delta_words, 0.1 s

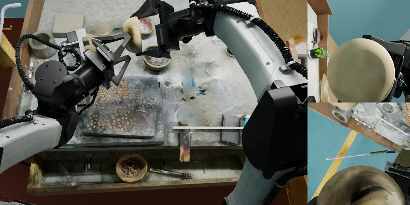R -12 461 414, -86 50 11, 18 49 -86, 85. L -41 466 375, 71 -9 70, 3 -99 -16, 93. Camera 703, 5 89 45, 100 -6 0

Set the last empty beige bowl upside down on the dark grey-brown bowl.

R tipaway 0 close 11 L right 10 up 5 away 18 tipaway 1 ccw 2 open 1
